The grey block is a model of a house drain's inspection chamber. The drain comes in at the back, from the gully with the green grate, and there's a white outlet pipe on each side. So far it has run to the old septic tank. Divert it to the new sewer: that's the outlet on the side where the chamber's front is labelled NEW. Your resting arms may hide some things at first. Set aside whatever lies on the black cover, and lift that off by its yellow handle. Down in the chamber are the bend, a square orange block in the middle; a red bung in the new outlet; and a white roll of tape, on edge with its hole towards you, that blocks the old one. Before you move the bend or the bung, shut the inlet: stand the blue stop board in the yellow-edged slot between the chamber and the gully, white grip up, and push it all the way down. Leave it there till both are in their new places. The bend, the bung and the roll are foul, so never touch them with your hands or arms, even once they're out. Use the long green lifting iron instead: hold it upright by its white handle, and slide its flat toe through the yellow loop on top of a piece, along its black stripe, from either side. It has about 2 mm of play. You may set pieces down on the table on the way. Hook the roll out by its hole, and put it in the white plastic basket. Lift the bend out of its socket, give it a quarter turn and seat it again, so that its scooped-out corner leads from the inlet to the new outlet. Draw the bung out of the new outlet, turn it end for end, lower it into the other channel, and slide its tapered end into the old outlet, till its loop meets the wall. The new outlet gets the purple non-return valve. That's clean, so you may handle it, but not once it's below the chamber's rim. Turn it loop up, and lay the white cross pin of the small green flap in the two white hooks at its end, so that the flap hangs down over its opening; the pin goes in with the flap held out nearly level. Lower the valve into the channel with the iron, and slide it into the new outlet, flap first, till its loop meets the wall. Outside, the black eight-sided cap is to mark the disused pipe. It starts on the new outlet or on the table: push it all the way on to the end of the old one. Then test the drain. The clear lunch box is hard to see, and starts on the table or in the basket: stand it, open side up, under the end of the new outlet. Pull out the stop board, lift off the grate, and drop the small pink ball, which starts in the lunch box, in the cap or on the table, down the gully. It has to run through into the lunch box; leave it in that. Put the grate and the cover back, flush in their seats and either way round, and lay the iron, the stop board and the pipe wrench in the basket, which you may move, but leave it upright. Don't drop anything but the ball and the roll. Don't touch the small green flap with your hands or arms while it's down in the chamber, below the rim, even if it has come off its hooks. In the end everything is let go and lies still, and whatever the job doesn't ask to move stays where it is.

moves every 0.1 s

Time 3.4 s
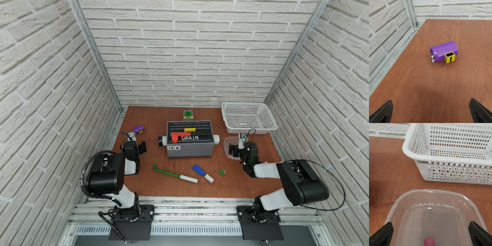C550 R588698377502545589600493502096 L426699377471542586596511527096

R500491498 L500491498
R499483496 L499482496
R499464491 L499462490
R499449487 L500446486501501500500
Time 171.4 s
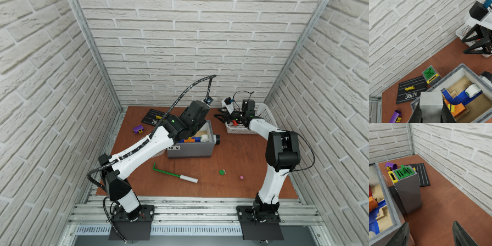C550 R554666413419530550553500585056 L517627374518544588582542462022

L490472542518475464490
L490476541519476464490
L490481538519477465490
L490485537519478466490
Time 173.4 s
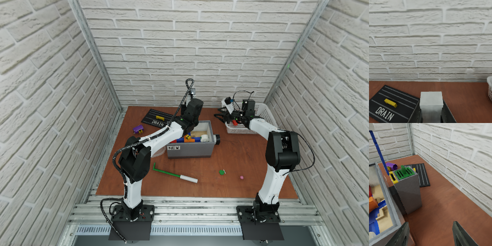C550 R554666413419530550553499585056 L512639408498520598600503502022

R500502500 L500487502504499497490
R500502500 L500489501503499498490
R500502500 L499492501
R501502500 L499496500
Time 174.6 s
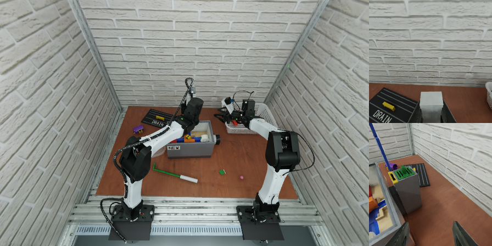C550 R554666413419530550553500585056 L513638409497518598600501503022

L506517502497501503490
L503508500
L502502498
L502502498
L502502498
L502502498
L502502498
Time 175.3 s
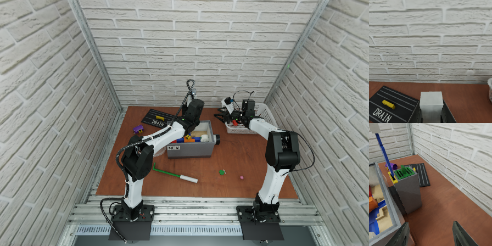C550 R554666413419530550553500585056 L513640410497519598600503503022

L502502498
L501502499
hold
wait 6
L497504501
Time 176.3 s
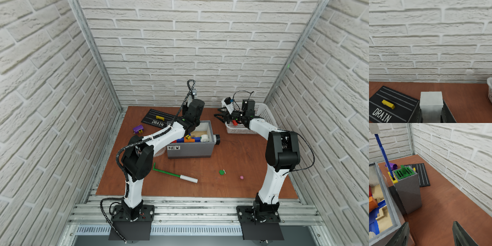C550 R554666413419530550553500585056 L514641409497519598600503502022

L494506502499499501490
L495507502
L498504502499499500490
L499505502
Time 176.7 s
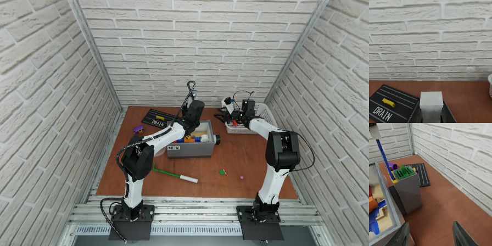C550 R554666413419530550553500585056 L514643409497521598600504502022

L500506503
L500506503499499500490
L500508504
L500507504
L500507504
L500506503
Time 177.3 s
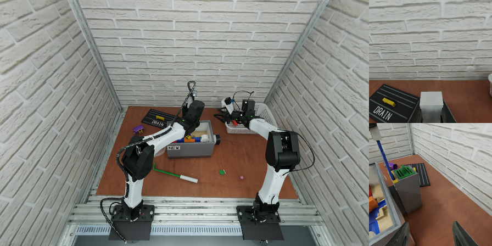C550 R554666413419530550553500585056 L514643409497521598600505502022

L500505503
L499506503
L499506504
L500505503
L500505503
L500505503
L501504502
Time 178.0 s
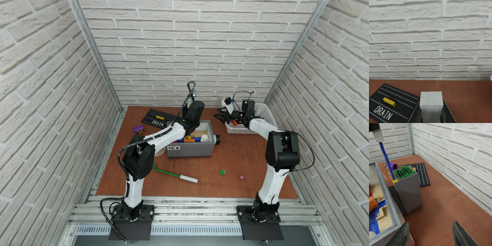C550 R554666413419530550553500585056 L513645410496522598600505503022

L502501500
L501494499
L500489498
L500489498
L500490499
L499490499
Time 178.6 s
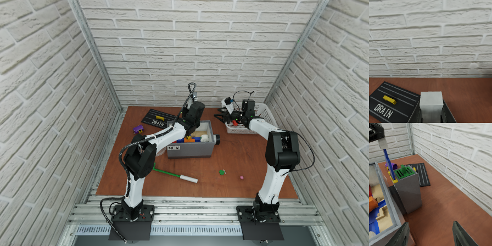C550 R554666413419530550553500585056 L514647410495523597600506503022

L499490499
L499490499
L499490498
L499490499
L499491499
L499492499
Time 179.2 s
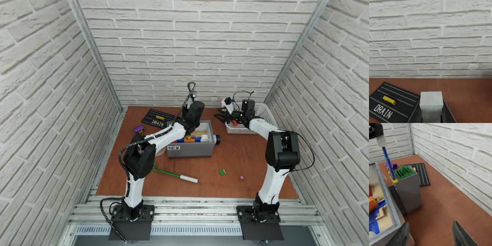C550 R554666413419530550553500585056 L513646410496523597600505503022

L500494499
L500497500
hold
hold
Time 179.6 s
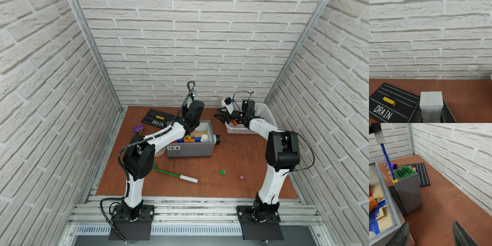C550 R554666413419530550553500585056 L513645410496522597600505503022

hold
L498494496503500498507
L496487491506500496500
L495492490507500495500
L496504490506500495500
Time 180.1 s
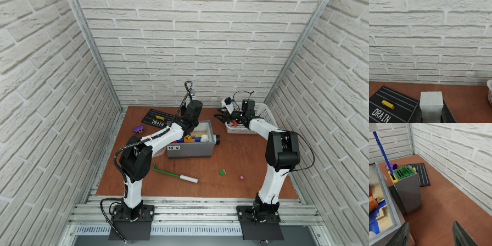C550 R554666413419530550553500585056 L512640408497516599600499503022

L501532497501500499500
L505555502497500503500
L506560503496500504500
L506561504496500504500
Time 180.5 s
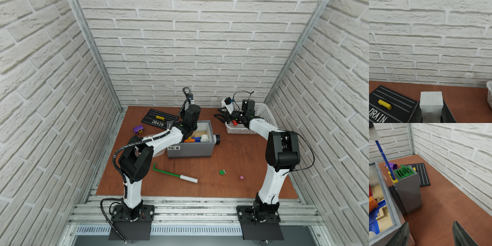C550 R554666413419530550553500585056 L511645408497513599600497504022

L505560503496500505500
L506561502495501505500
L506556502495501504500
L505550501496501504500
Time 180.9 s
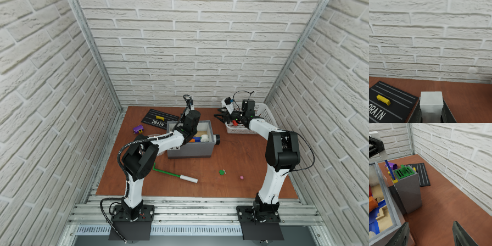C550 R554666413419530550553500585056 L511654408496513599600498504022

L505544501496501503500
L505543500496501503500
L505540500495501503500
L505539500495502504500
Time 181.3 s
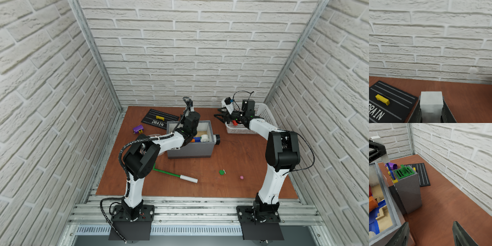C550 R554666413419530550553500585056 L511655409496512599600497505022

L505539500494502504500
L505539500494502504500
L505539500494501504500
L505539500494502504500
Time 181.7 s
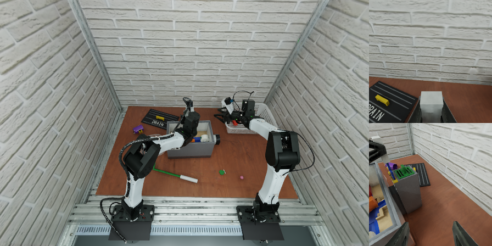C550 R554666413419531550553500585056 L511655409495511599600497505022

L505539500494502504500
L505538499493502504500
L505536499492502504500
L504531498492502504500
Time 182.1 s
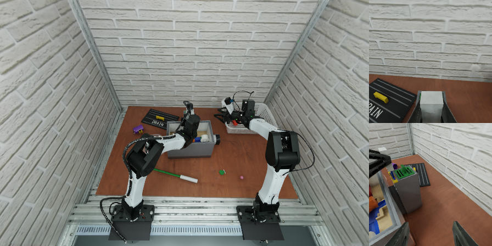C550 R554666413419531550553500585056 L512662409495513599600498505022

L503516497494502503500
L503507498496502502500
L502501498498502502500
L502502498498502502500
L502501498498501502500
L502501498498501502500
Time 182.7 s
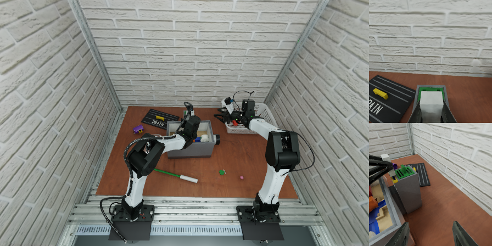C550 R554666413419531550553500585056 L512665409496515599600499505022

L502501498
L501501498
L501501499
hold
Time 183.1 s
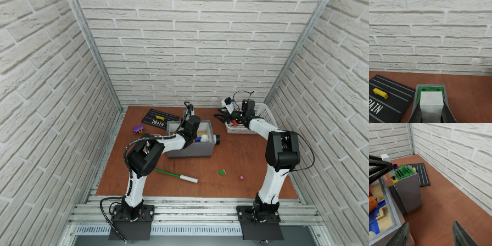C550 R554666413419531550553500585056 L512665409496516599600500504022

hold
hold
hold
L501501499500500501518
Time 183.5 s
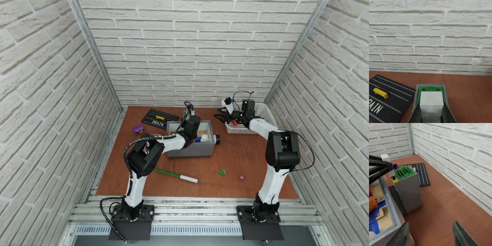C550 R554666413419531550553500585056 L512665409497517598600501503025

L501501499500500501518
L499497500501499499511
L492489505505497497500
L492488506505497496500
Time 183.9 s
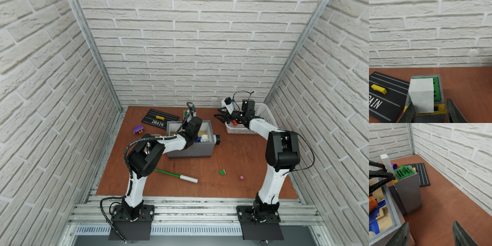C550 R554666413419531550553500585056 L514668407499521598600504500039

L492487506505497496500
L492479494505496496500
L490471484504496497500
L484466469502495498500
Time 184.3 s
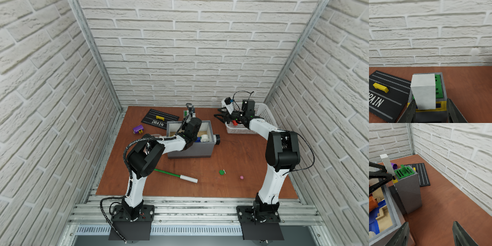C550 R554666413419531550553500585056 L513669405497522598600505502039

L479455459502495498500
L466456468499495498506
L453466482495494499506
L448483493492494500500
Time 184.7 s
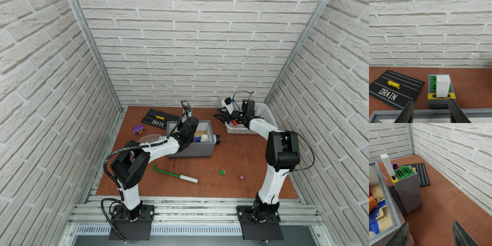C550 R554666413419531550553500585056 L505657397495522597600502504045

L450497495489494502500
L457504492488496502500
L461503489488497502500
L460502488488497501500
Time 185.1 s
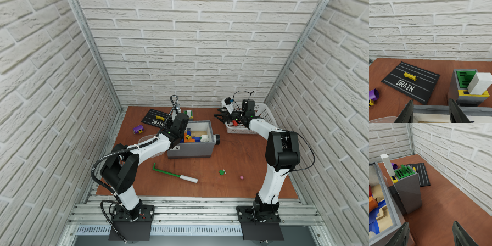C550 R554666413419531550553500585056 L491659396489534594599506509045

L458501489488496500500
L460497491489495499500
L464495492490495498500
L466496492489495497500
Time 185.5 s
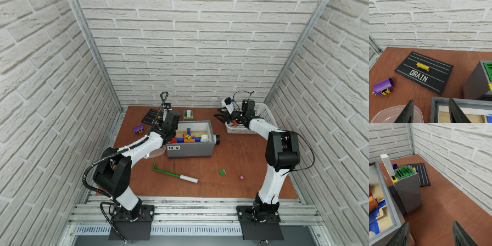C550 R554666413419531550553500585056 L478662395484546588599508514045

L467495493490495496500
L467501494488494496500
L467509495487493497500
L468511495486493496500
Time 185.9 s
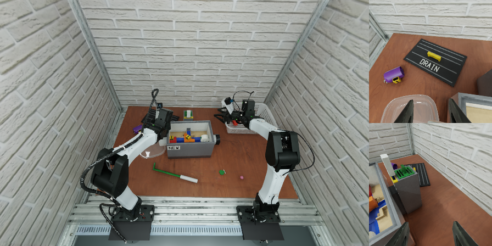C550 R554666413419531550553500585056 L467667394479558579598508519045

L468513496485492496500
L469515498485492495500
L470516499485491495500
L471517500485491494500
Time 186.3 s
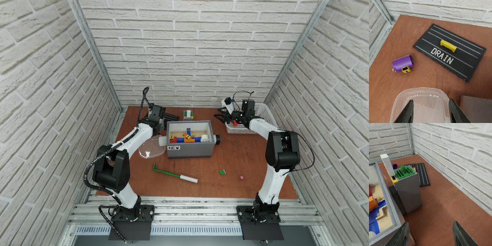C550 R554666413419531550553500585056 L457673394476570567596508527045

L472516501485491493500
L472516503486490493500
L473516503486490493500
L474517505487490492500
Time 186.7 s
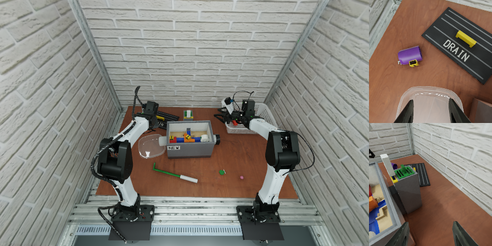C550 R554666413419531550553500585056 L448679397474580554593506536045

L475517505488490492500
L475518507489489492500
L476518508489489492500
L475520510489489492500
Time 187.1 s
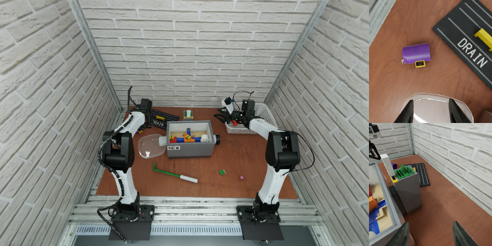C550 R554666413419531550553500585056 L439687401476588542589503546045

L474521510490489492500
L475519511492490492500
L478516512494491493500
L486513508495493494500
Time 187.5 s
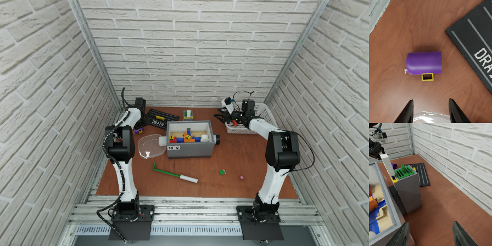C550 R554666413419531550553500585056 L431695407479592533584500554045

L493512503496496496500
L498506497496498497500
L499501496497498499500
L499497497
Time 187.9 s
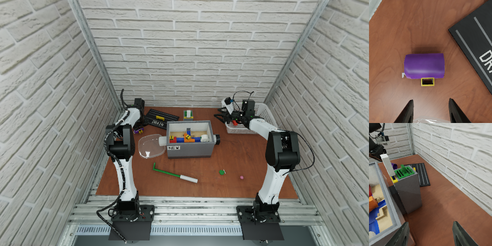C550 R554666413419531550553500585056 L431698407481593531583498556045

L498496498
L498496498
L498497498
L498498498
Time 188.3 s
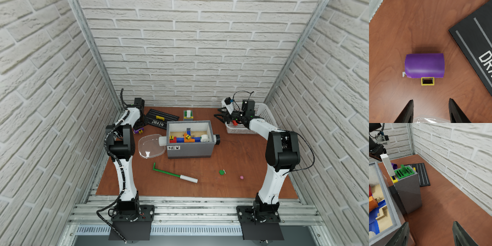C550 R554666413419531550553500585056 L431697408481594530583498556045

L498499498
L498500498
L498500499
L498499500
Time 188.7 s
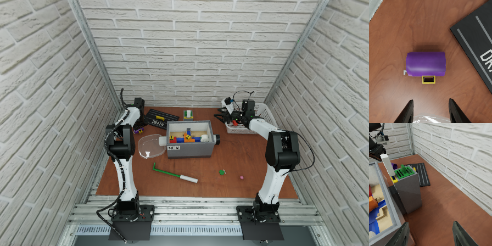C550 R554666413419531550553500585056 L431697407481594529582499557045

L498499500
L498499500
hold
hold
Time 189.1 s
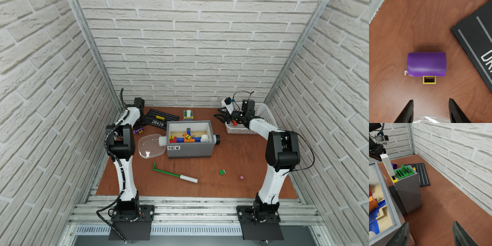C550 R554666413419531550553500585056 L430697407481594529582499557045

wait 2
L499510501
L498521502501501499500
L497530502
L497536500498501499500
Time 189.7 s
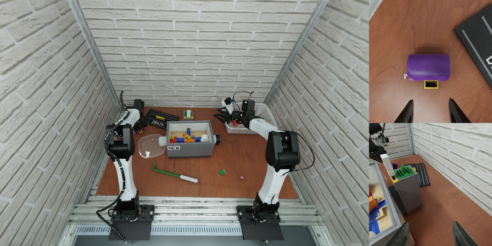C550 R554666413419531550553500585056 L429701407480594529582499558045

L498530502
L500523503
L502514501
L502509500
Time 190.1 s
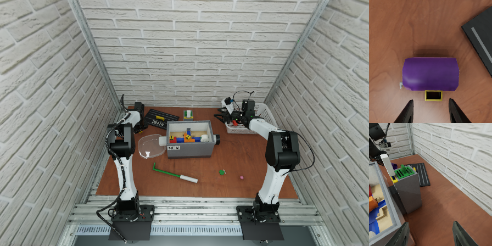C550 R554666413419531550553500585056 L428707408480594528581500558045

L503511500
L502513499
L502517498
L502519497498502498500
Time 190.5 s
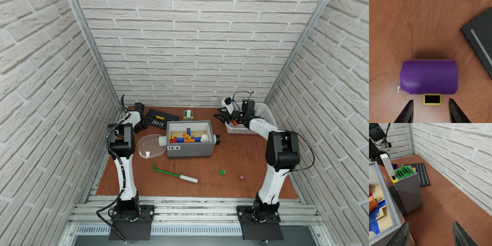C550 R554666413419531550553500585056 L428708409480594529581499558045

L502519499499502498500
L502516501
L503515501
L504515500
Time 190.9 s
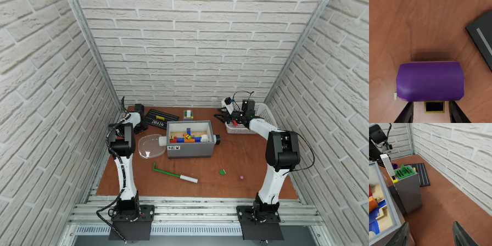C550 R554666413419531550553500585056 L427711409480594529581499558045

L504515498499502498500
L503514497498502498500
L504512497498502498500
L503511497498502498500
